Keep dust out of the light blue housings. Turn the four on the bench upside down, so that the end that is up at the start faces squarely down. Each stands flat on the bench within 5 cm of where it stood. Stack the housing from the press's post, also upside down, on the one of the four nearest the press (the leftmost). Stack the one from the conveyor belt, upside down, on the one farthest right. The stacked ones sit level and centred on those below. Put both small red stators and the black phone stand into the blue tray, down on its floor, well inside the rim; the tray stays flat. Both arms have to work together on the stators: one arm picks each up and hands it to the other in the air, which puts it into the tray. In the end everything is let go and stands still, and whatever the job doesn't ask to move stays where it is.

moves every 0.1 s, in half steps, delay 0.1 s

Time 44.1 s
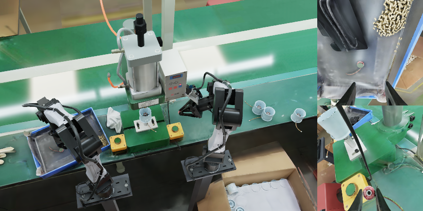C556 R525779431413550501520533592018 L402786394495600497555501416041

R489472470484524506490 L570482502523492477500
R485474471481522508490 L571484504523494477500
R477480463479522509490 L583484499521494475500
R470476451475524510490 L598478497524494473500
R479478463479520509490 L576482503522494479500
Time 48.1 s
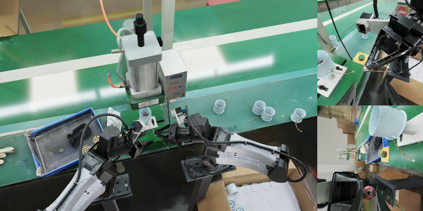C556 R498760393407528524532594513018 L493758388578534552557494418041

L498510506
L498510506
L498508506
L499506504
L499504502
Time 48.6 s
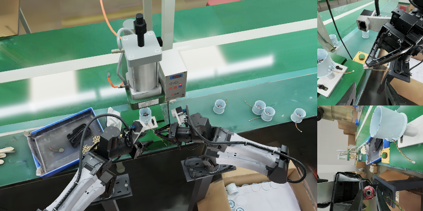C556 R498760394407528525532594514018 L493759389578534552558493419041

hold
hold
hold
hold
hold
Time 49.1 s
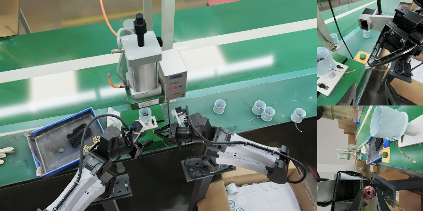C556 R498760394407528524531594514018 L493760389577534553559493419041

hold
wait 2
L509496506
L516496510
L515504512
L513510514495498505500
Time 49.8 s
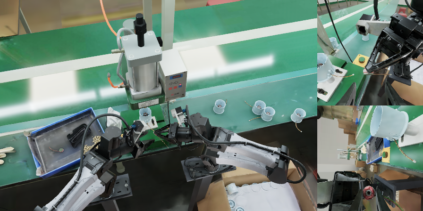C556 R498760394407528524531594514018 L495758390579532553557494418041

L511508513495498503500
L510508511
L510504511
L511506511
L508506508
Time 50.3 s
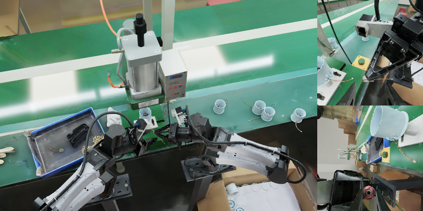C556 R498760394407528524531594514018 L498758392579532553557494418041

L504506507
L501504504
L501502504
hold
hold
